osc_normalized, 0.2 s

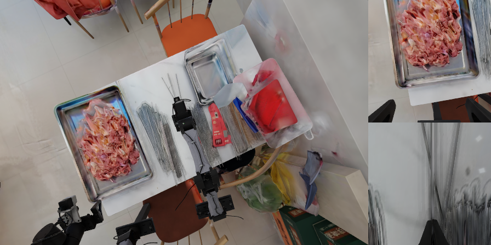R 547 -189 36, 27 2 -96, 4 -100 -1, 2. L 275 271 314, 44 -1 -90, -1 -100 1, 92. Camera 454 -176 1031, 5 -2 -100, -27 -96 0

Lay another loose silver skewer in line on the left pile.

[-0.004, 0.001, -0.003, 0.000, 0.000, 0.000, 1.00, 0.000, 0.000, 0.000, 0.000, 0.000, 0.000, -1.00]
